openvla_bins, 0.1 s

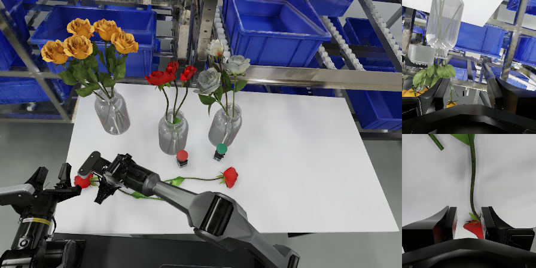R -288 150 772, -43 28 86, -42 78 -46, 31. L -378 95 619, -11 -75 66, -99 16 2, 48. Camera 845, 13 -47 -88

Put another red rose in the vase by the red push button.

128 128 128 128 128 128 89 128 128 128 128 128 128 144
